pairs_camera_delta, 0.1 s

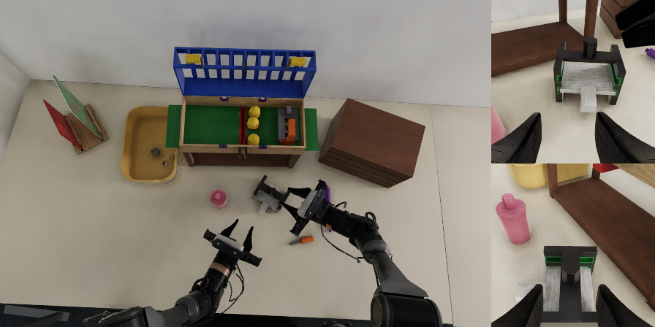R 116 96 909, -75 -31 58, 53 -81 26, 40. L -6 176 901, 41 -66 63, 88 46 -10, 39. Camera 1002, 3 -28 -96

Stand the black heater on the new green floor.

R: position x=+0 y=+0 z=+0 rotation rx=-0.1 ry=+0.0 rz=-0.1 grip=+1 | L: position x=+17 y=+2 z=+19 rotation rx=-0.5 ry=+0.0 rz=+2.1 grip=+1
